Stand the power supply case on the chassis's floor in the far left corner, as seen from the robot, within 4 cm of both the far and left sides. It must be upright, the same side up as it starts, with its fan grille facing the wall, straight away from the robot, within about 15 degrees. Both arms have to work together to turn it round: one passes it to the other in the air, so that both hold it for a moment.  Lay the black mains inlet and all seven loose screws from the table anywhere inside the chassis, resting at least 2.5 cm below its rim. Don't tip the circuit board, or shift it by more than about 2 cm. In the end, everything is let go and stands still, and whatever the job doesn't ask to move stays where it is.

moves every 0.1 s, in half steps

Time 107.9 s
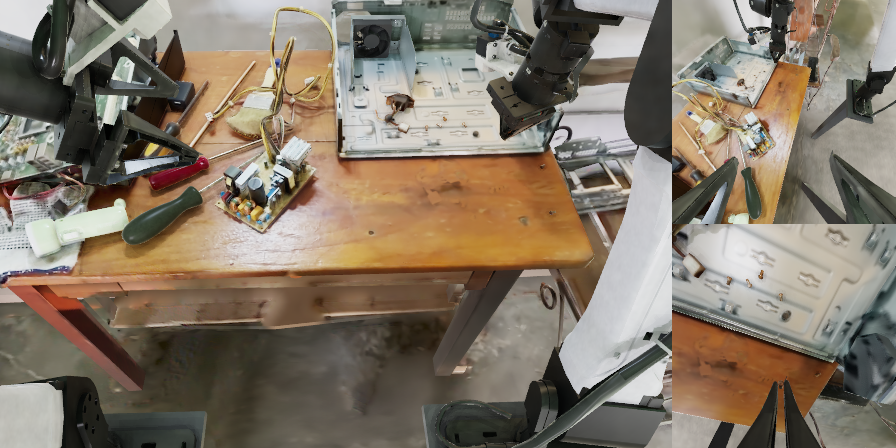C555 R566623378499598518591494540005 L467577333577557529537498407091

R464478599519528511500
R467480574516522511500
R468482576516522511500
R469480582516524511500
R467480600519528511500
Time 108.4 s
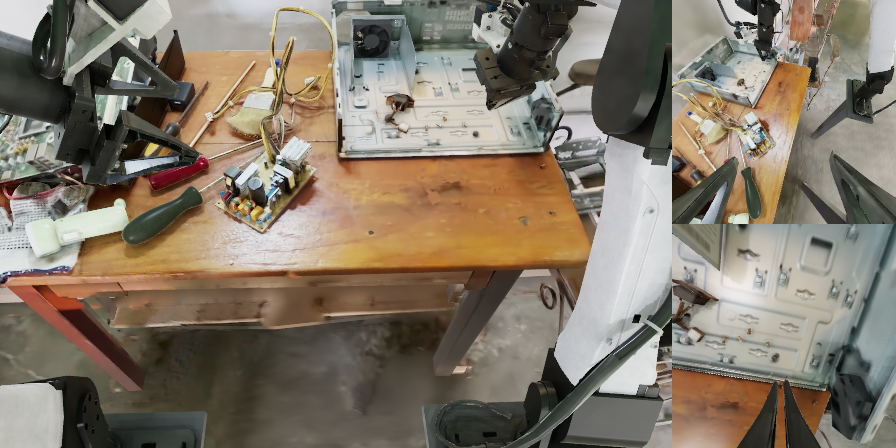C555 R563622395499596528597494525005 L467577333577557529537498407091

R468484573514522510500
R472504563515524509500
R475524564518526510500
R476528558515524509500
R478548536510522508500
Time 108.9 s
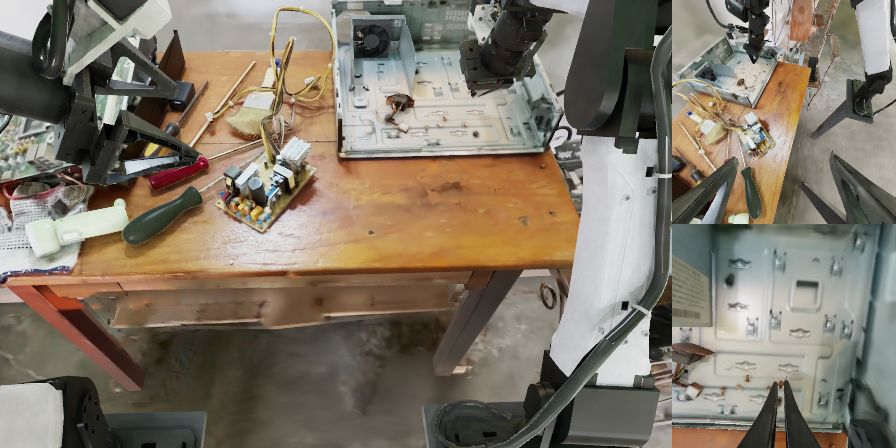C555 R560628408499593537599497511005 L467577333577557529537498407091

R480556525510522508500
R482542509506516506500
R483534492495510503500
R483518492497504502512
R483504496498502501512
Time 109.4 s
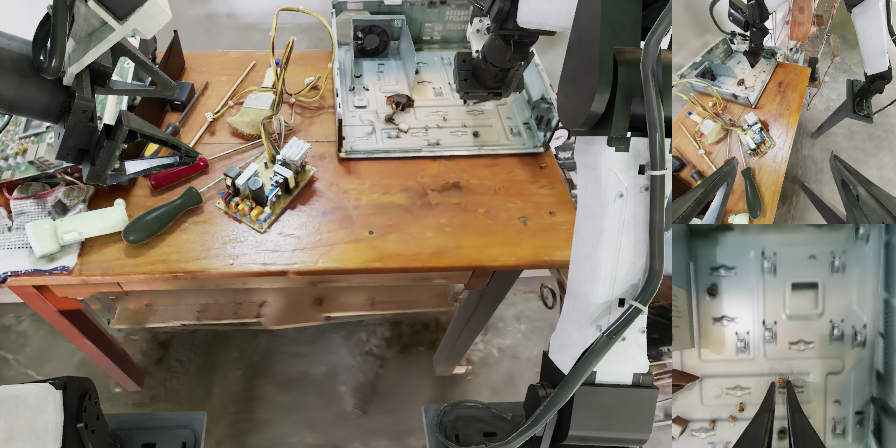C555 R560634410500591541600499503012 L467577333577557529537498407091

R483502496498502501507
R484500498
R486500497
R492500498
R497470499
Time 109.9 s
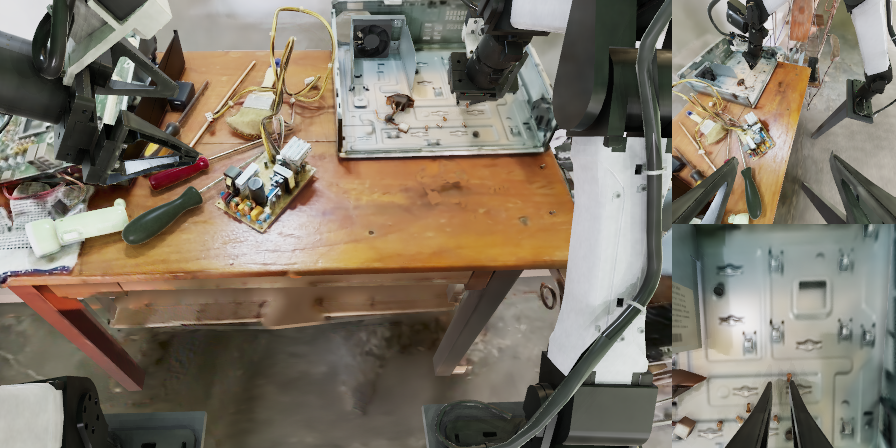C555 R558635409500592539600499502016 L467577333577557529537498407091

R501438502
R508404497503506501520
R517376496508514502520
R528390470505524504509
R535398463508530505500
